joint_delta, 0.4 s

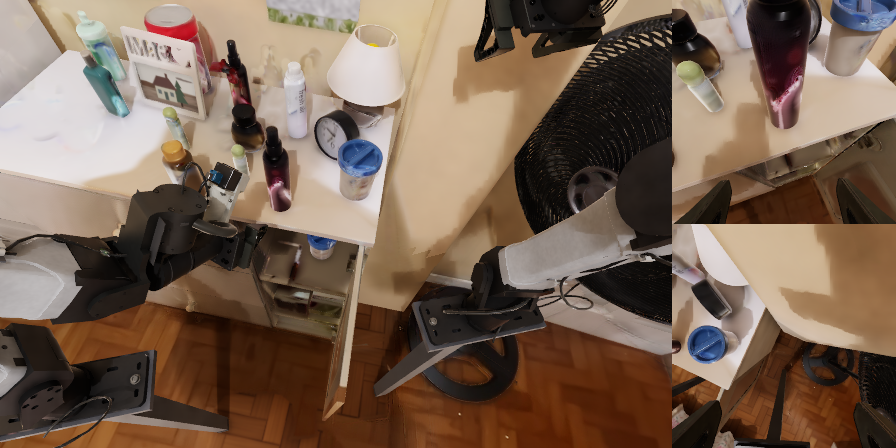R joints -12 78 98 -85 -6 -12, 275 -350 659, 44 1 -90, 2 -100 0, 92. L joints -58 75 16 25 -15 -9, 211 57 423, 65 -54 -53, -65 -76 -2, 76. Camera -122 -2 899, 53 -17 -83, -20 -98 7

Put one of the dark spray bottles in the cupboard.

L665388665248754657499
